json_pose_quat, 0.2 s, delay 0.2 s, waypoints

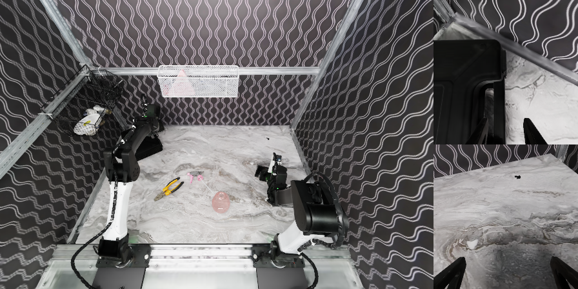R 387 -331 53, 88 -7 -47, -15 -98 -13, 93. L 629 315 93, 56 32 -76, 50 -86 0, 40. Camera -56 -62 799, 63 0 -78, 0 -100 0
{"right": {"position": [0.387, -0.331, 0.053], "rotation": [0.016, -0.853, 0.098, -0.513], "gripper": 0.093}, "left": {"position": [0.629, 0.315, 0.093], "rotation": [0.088, -0.907, -0.246, -0.332], "gripper": 0.040}}

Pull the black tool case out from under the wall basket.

{"left": {"position": [0.633, 0.325, 0.084], "rotation": [0.095, -0.907, -0.247, -0.326]}}
